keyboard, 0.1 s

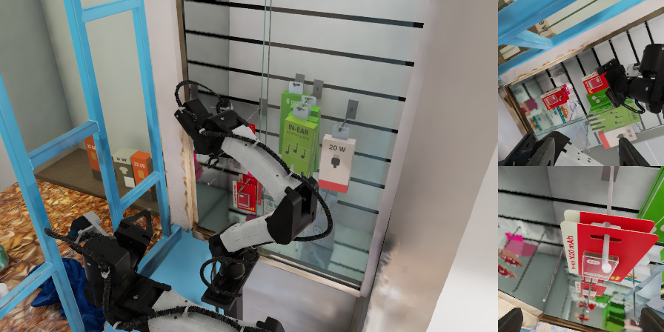R -60 519 950, 20 48 85, 97 -1 -23, 93. L -228 547 649, 15 -3 99, 44 -89 -10, 53. Camera 847, 0 53 85, 100 0 0

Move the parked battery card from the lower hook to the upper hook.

-
